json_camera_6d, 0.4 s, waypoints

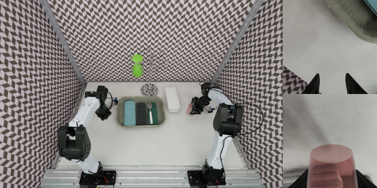R 369 114 992, -31 54 78, -27 74 -62, 68. L -243 145 876, -9 53 84, 71 63 -32, 42. Camera 897, 0 -63 -77
{"right": {"position": [0.369, 0.114, 0.992], "rotation": [0.911, 0.404, 0.086, -0.269, 0.739, -0.617], "gripper": 0.068}, "left": {"position": [-0.243, 0.145, 0.876], "rotation": [0.701, -0.569, 0.430, 0.708, 0.628, -0.323], "gripper": 0.042}}

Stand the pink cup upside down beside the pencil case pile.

{"right": {"position": [0.361, 0.113, 1.003], "rotation": [0.865, 0.474, 0.163, -0.288, 0.735, -0.614], "gripper": 0.060}, "left": {"position": [-0.243, 0.145, 0.876], "rotation": [0.701, -0.569, 0.430, 0.708, 0.628, -0.323], "gripper": 0.041}}
